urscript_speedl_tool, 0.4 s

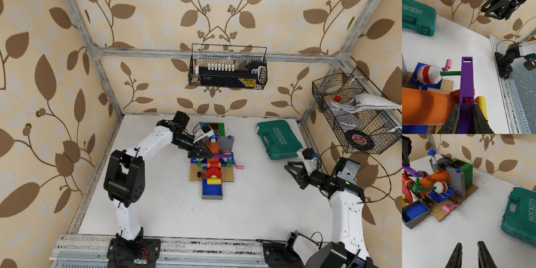R 358 663 389, -57 41 71, 78 0 62, 20. L 46 676 451, 87 44 -21, 0 -42 -91, 18. Camera 879, 1 77 64, 100 -1 0

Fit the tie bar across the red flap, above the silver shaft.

speedl(in_tool([0.000, 0.000, 0.000, 0.00, 0.00, 0.00]), a=5) # right
rq_move(201) # right
speedl(in_tool([0.000, 0.005, 0.006, -0.01, -0.01, 0.00]), a=5) # left
rq_move(255) # left
